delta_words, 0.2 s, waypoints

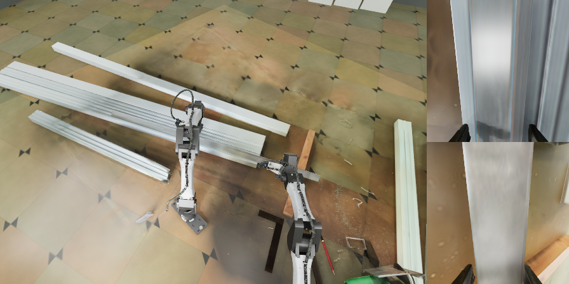R 367 1042 595, 14 74 66, 28 -67 69, 46. L -116 1032 789, -17 98 6, 35 1 94, 54. Camera 1095, 0 81 59, 100 0 0

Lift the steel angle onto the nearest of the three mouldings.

R left 6 up 17 near 1 tipaway 1 tipright 1 open 28 L up 5 near 1 cw 1 tipleft 1 open 14
